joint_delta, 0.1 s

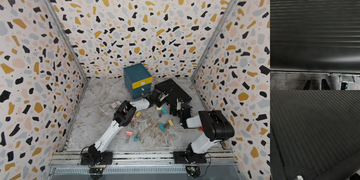R joints 2 96 20 42 2 3, 367 -298 42, 84 -1 -55, -2 -100 0, 89. L joints -47 150 115 -4 10 10, 448 -199 25, 42 -67 -61, -86 -51 -3, 11. Camera -123 51 877, 64 0 -77, -1 -100 -1

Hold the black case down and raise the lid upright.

R476512513504475478501 L501510490475500501499
